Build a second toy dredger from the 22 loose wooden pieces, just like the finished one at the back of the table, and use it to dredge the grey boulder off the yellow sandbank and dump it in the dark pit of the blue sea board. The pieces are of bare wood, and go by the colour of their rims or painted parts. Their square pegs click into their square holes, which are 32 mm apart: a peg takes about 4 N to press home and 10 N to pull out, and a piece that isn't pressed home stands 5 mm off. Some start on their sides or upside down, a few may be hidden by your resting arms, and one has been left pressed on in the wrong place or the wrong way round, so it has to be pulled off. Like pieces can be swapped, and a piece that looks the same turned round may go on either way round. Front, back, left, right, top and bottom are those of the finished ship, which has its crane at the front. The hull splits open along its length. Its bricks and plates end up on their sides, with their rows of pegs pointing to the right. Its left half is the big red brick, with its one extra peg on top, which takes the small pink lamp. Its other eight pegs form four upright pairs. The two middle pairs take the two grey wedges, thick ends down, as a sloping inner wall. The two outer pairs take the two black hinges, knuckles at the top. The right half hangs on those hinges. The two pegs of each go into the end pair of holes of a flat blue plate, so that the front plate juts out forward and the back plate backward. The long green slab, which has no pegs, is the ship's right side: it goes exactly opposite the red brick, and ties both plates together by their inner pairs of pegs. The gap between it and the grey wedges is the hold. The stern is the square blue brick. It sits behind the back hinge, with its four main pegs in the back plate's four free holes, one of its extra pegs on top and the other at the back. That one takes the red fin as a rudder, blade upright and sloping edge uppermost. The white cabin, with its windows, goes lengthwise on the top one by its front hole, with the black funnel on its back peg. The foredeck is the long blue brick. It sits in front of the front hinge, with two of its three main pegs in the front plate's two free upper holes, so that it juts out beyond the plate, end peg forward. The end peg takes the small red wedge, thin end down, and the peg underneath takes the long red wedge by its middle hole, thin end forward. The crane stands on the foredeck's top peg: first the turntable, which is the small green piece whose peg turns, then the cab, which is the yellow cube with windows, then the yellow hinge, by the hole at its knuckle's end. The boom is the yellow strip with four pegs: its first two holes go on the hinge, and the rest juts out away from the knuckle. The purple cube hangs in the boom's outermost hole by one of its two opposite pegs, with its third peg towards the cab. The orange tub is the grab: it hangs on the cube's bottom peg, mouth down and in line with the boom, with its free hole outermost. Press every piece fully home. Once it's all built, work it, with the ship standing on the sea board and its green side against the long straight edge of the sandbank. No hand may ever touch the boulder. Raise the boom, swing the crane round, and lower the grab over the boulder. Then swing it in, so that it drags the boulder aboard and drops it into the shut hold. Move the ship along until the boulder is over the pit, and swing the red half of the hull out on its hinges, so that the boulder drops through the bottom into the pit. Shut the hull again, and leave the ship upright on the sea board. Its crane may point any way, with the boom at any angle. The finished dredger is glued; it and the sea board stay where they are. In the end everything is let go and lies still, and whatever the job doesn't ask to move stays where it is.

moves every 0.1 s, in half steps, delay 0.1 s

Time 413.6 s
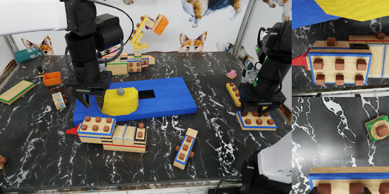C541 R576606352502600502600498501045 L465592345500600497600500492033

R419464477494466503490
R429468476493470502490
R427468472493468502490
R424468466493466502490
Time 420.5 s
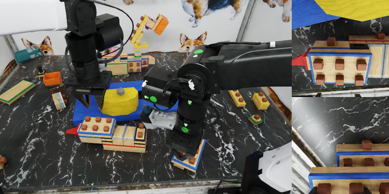C541 R524606318502600500546499589045 L465592345500600497600500492033

R496496501
R497496503
R497496503
R497496503
R497496503
R497496503
R497496503
R497498503
R497498503
R496498501
R496498501
R497498503
R497498503
R497498503
R499504499500500503490
R499512496
R500516494497500503490
R501524493
R501528493
R500530494
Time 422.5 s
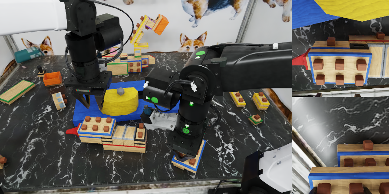C541 R524608318502600500546500589045 L465592345500600497600500492033

R497526497
R497520497
R497514497
R499514496
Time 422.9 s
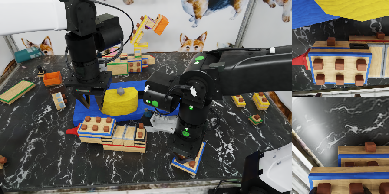C541 R524609318501600500546500589045 L465592345500600497600500492033

R499514496
R501514496
R501514496
R501514496
R501514496
R501514496
R501512496
R501510496
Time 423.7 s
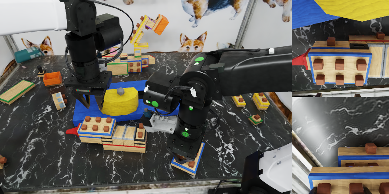C541 R524610318501600499546500589045 L465592345500600497600500492033

R500506497
R499506499
R500506497
R500506497
R501506499
R501506499
R501506499
R501506499
R501506499
R501504499
